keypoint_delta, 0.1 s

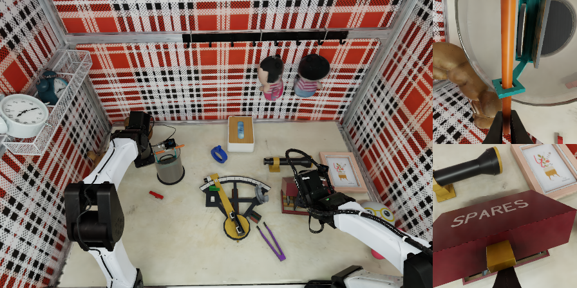R 317 791 421, 26 77 58, 92 -2 -38, 0. L -275 741 563, -18 89 43, 31 46 -83, 7. Camera 898, -1 77 64, 100 1 0

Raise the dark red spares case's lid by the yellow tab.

R501495504496503497496503498 L502503495498494510502500498
